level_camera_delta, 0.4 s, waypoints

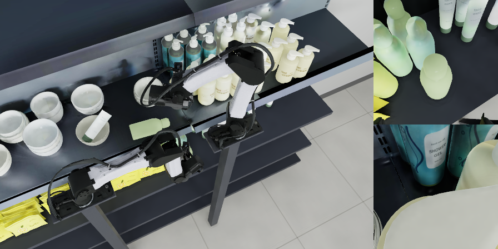R -33 1017 823, 0 59 81, 100 0 0, 69. L -7 1418 714, 6 62 78, 100 1 -9, 80. Camera 1116, 0 84 54, 100 0 0

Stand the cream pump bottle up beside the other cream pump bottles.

R506499507507501498460 L500500500500500500499
